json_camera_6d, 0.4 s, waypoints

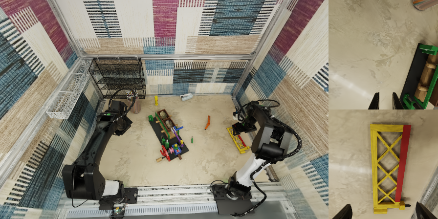R 495 151 902, 4 61 79, 98 -19 10, 78. L -222 106 814, 4 27 96, 68 -71 17, 16. Camera 889, 0 -63 -78
{"right": {"position": [0.495, 0.151, 0.902], "rotation": [-0.216, -0.765, 0.607, 0.976, -0.194, 0.102], "gripper": 0.078}, "left": {"position": [-0.222, 0.106, 0.814], "rotation": [-0.730, -0.651, 0.210, 0.683, -0.709, 0.175], "gripper": 0.016}}

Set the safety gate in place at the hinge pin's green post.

{"right": {"position": [0.504, 0.175, 0.908], "rotation": [-0.198, -0.742, 0.640, 0.980, -0.158, 0.121], "gripper": 0.080}, "left": {"position": [-0.222, 0.106, 0.814], "rotation": [-0.729, -0.651, 0.210, 0.683, -0.709, 0.175], "gripper": 0.016}}
